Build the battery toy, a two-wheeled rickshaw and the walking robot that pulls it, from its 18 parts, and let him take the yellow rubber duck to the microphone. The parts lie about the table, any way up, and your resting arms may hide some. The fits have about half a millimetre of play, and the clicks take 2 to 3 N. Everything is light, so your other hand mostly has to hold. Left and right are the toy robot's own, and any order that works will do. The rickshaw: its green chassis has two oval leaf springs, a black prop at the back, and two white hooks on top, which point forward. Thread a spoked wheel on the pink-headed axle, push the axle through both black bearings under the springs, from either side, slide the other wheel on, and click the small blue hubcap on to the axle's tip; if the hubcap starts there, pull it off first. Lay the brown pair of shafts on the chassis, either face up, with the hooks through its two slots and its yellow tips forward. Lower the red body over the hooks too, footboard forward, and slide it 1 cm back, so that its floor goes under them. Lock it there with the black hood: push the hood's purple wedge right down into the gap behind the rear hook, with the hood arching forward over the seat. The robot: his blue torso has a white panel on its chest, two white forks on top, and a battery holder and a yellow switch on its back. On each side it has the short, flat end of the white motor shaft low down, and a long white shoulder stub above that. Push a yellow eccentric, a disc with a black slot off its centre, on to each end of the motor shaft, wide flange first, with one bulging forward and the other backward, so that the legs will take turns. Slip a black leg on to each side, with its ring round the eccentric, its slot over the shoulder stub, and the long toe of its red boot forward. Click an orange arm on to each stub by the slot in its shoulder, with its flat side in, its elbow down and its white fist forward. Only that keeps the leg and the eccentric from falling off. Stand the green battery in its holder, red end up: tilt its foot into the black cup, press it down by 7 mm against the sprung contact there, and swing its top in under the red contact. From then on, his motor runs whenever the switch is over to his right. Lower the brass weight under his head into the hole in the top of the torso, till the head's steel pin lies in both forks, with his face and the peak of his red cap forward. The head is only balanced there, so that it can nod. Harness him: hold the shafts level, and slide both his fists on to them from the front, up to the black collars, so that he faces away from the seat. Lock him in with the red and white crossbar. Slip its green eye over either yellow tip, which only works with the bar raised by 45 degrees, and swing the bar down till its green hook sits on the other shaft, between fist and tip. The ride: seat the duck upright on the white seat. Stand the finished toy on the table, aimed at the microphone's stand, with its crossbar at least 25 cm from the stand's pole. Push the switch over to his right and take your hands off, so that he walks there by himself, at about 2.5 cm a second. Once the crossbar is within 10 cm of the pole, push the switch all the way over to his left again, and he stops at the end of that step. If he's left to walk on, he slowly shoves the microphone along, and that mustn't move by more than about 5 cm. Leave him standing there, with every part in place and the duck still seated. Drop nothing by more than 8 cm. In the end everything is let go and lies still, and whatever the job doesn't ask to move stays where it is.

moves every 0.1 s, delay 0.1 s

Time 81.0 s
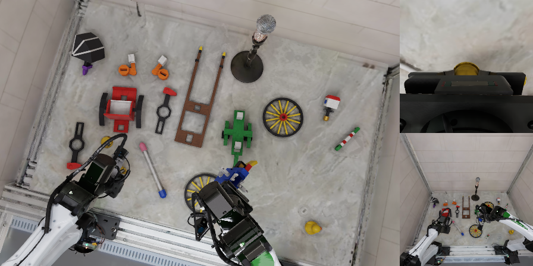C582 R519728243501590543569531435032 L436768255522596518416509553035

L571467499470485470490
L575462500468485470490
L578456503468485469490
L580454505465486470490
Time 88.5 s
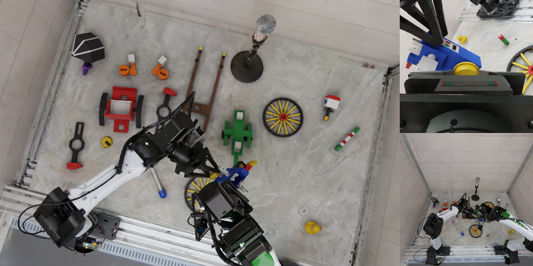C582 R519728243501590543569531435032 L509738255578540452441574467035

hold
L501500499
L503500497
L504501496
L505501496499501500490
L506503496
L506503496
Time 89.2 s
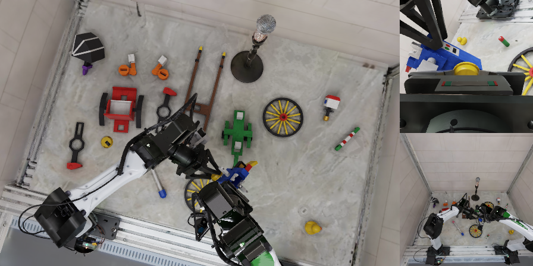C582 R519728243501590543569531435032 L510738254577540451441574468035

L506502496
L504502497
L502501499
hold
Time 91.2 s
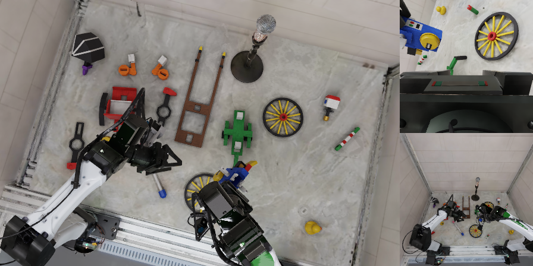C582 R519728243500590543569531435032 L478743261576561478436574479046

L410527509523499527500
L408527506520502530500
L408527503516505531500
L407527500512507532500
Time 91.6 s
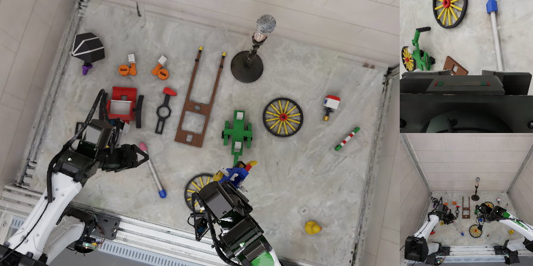C582 R519728243500590543569531435032 L452750266561579499421560490044

L407526498507510532494
L408525496504512532494
L410524495499515531494
L412524494495516530500
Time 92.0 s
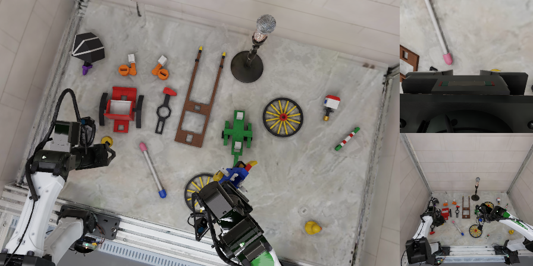C582 R519728243500590543569531435032 L428757269539592507408539494038

L419522494491517527500
L426516496491517524500
L442513498493516518500
L453513498494513514500
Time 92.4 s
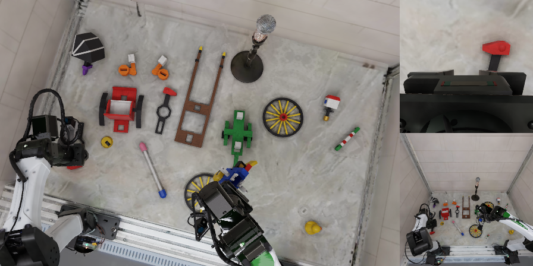C582 R519728243501590543569531435032 L402766269513599496401513502036

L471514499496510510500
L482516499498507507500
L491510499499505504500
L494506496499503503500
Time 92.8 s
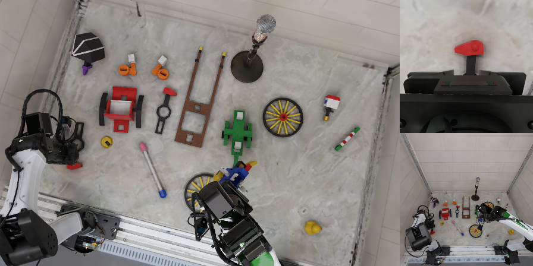C582 R519728243501590543569531435032 L394772269505600492401505510036

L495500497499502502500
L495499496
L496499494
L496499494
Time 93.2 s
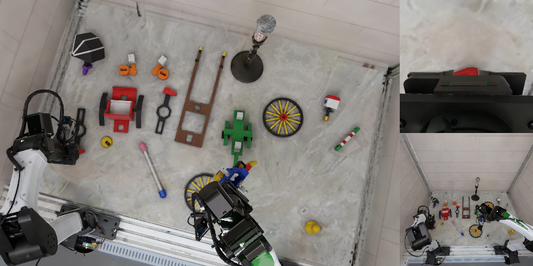C582 R519728243501590543569531435032 L394773270504600493401505511036

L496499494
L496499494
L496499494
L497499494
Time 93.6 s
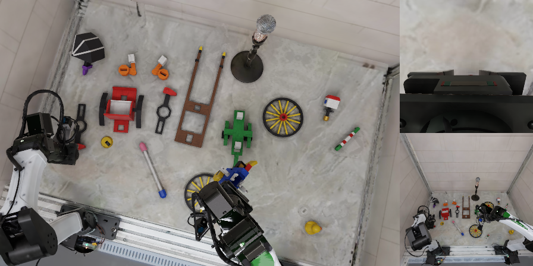C582 R519728243501590543569531435032 L394773270503600493401504511036

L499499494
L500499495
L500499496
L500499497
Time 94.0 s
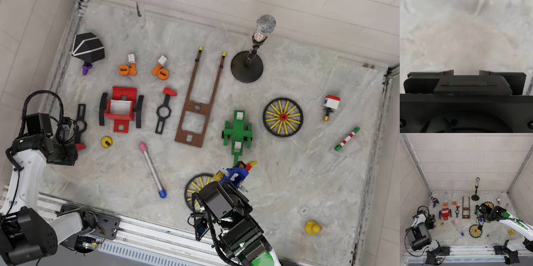C582 R519728243501590543569531435032 L393773269502600492401503512036

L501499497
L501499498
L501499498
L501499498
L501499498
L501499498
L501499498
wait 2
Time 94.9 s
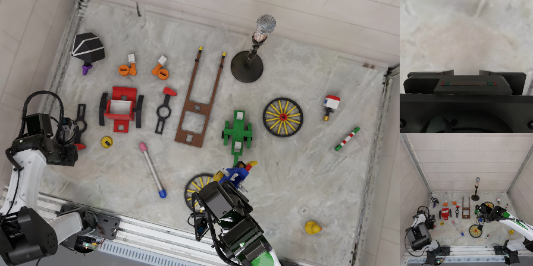C582 R519728243501590543569531435032 L393773269503600491401504512036

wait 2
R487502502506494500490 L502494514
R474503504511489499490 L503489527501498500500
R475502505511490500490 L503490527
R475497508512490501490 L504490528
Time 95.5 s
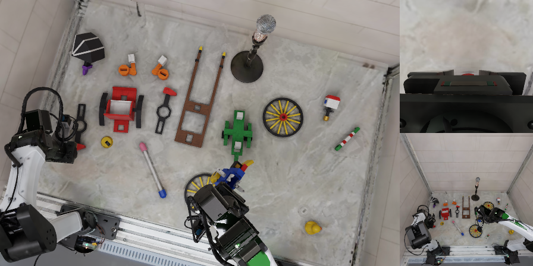C582 R515730242500589546574531440032 L393771273502600491401504512036

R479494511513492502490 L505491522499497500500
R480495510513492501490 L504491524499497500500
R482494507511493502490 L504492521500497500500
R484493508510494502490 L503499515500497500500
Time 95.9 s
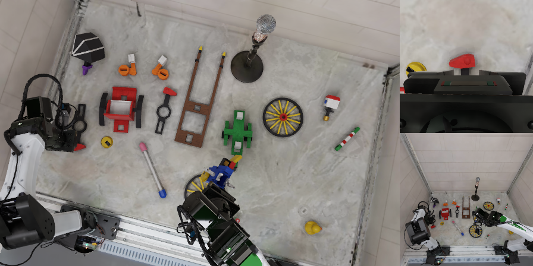C582 R510732243496585553579535449032 L393768280502600491401503511036

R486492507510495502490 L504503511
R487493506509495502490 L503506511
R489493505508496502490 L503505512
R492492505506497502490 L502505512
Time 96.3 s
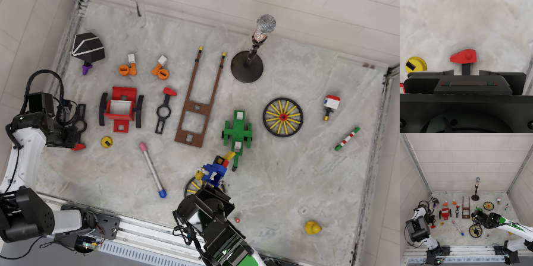C582 R506732244494582557581537455032 L394769282503599489401504510036

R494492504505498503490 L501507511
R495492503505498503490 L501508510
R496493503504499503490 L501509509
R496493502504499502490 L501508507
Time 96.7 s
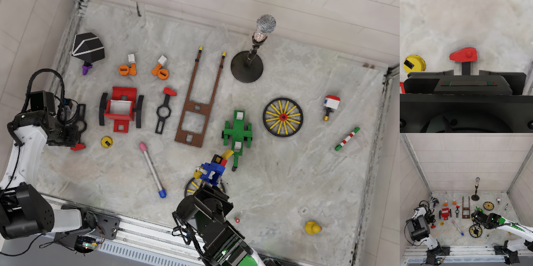C582 R506732245493581558582538457032 L394770283503599490401504509036

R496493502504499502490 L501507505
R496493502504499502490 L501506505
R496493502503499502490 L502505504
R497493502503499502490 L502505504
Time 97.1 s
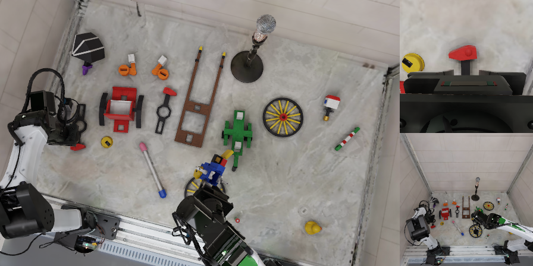C582 R506732245493581559582538457032 L394771284502600490400503509036

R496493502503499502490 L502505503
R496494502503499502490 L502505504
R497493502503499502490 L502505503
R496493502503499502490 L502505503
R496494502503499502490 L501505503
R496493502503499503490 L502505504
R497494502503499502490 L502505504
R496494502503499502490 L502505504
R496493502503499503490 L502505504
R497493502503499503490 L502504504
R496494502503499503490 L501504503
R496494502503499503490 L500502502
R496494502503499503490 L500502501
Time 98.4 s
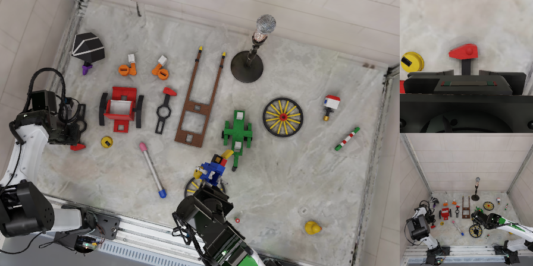C582 R506732245493581559582538458032 L394772285502600491400503509036

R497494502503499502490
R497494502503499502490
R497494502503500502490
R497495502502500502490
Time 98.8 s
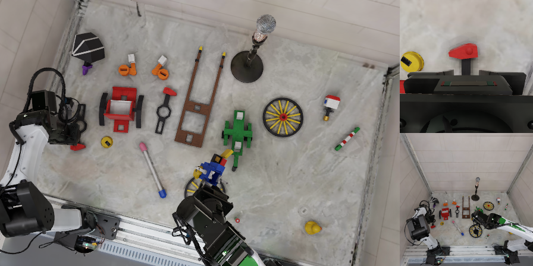C582 R505731245492580559582539458032 L394772285502600491400503509036

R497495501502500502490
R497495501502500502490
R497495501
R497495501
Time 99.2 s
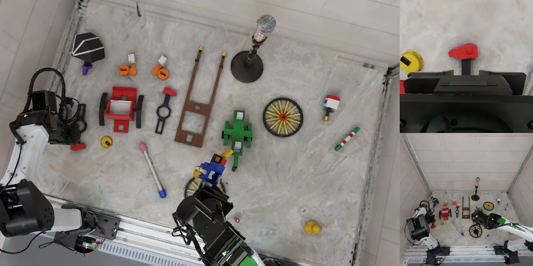C582 R505731245492580559582539458032 L394772285502600491400503509036

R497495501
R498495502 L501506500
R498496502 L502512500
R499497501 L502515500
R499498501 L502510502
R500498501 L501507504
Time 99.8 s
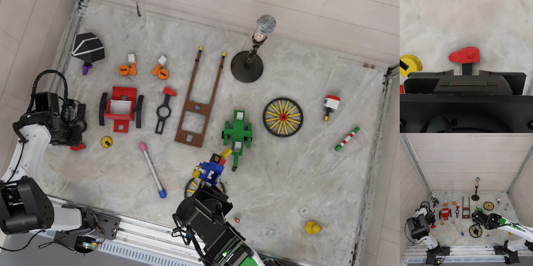C582 R505731245491579560582540459032 L395776284503599490400504508036

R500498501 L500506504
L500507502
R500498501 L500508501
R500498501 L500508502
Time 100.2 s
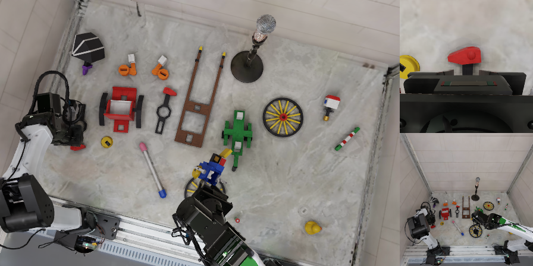C582 R505731245491579560582540459032 L395778284503599490400503508036

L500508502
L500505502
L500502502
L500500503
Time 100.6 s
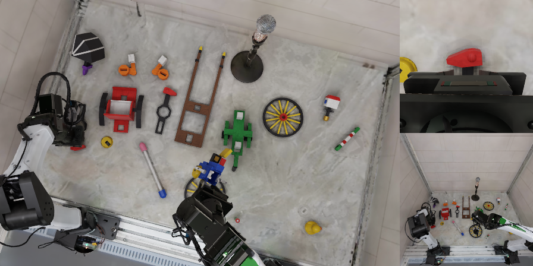C582 R505731245491579560582541459032 L395780284503599490400503508036

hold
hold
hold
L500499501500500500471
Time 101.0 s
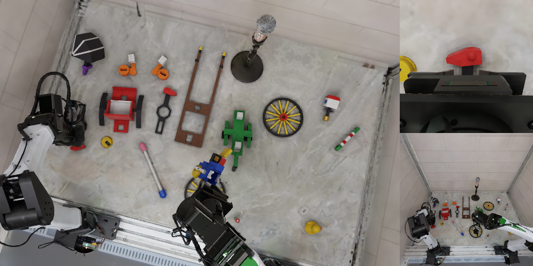C582 R505730245491579561582541459032 L395781285503600491400503508036

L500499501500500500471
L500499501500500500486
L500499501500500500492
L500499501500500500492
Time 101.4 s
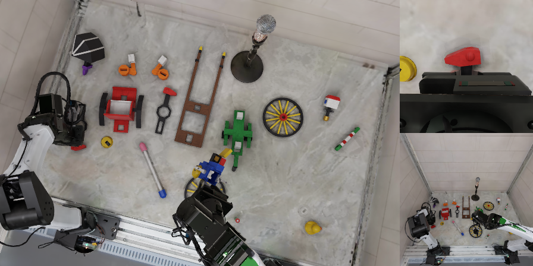C582 R505730245491579561582541459032 L395781285503600491400503508015

L500499501500500500492
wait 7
L500490500
L500480500
L505462498501503498490
L510447496501506496490
L525431490502516490490
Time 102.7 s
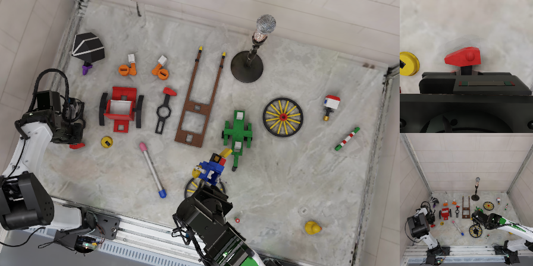C582 R505730245491579561582541459032 L395775286503599490400503509015

L538423485503524484490
L550435478502532478490
L556449473501536475490
L559469472501538473490
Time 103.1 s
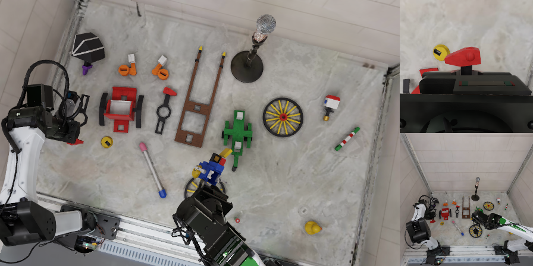C582 R505730245491579561582541459032 L404754286512599495405513530015

L561480474503539472490
L561484477507538471490
L561486480510538470490
L561487479511537469490
